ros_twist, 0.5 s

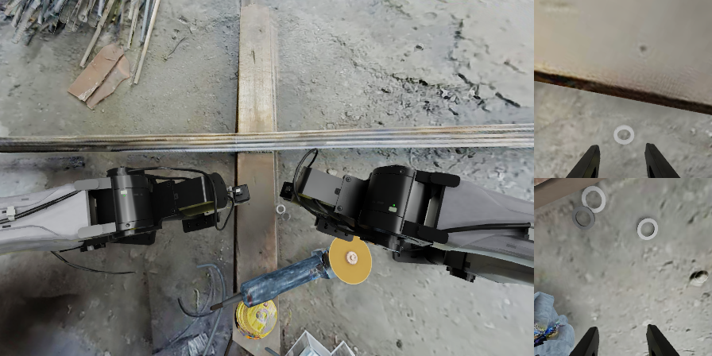R 78 -123 85, 0 3 -100, 96 -27 -1, 40. L 74 139 53, 4 -21 -98, -96 -28 2, 39. Camera 61 0 564, 17 3 -99, 6 -100 -3

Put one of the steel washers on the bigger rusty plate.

right_twist: {linear: {x: 0.000, y: 0.000, z: 0.000}, angular: {x: 0.00, y: 0.00, z: 0.00}}
right_gripper: {position: 0.040}
left_twist: {linear: {x: -0.013, y: 0.015, z: -0.070}, angular: {x: 0.28, y: 0.08, z: -0.02}}
left_gripper: {position: 0.040}
